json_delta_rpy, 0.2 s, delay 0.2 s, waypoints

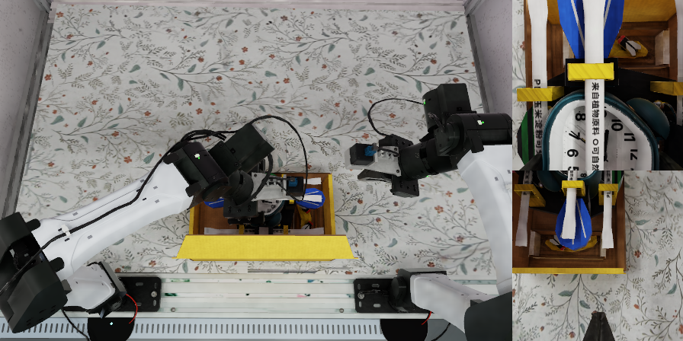R 213 -198 171, 1 57 -82, 100 -1 0, 0. L 180 -3 125, 0 -43 -90, -100 3 -1, 72. Camera -6 11 867, 31 -1 -95, 1 -100 1

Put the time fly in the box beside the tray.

{"right": {"position": {"x": 0.1, "y": 0.0, "z": 0.0}, "rotation": {"roll": 0.4, "pitch": 0.0, "yaw": 0.3}}, "left": {"position": {"x": -2.6, "y": 2.6, "z": -25.8}, "rotation": {"roll": 1.9, "pitch": 0.6, "yaw": 1.1}, "grip": 0.68}}
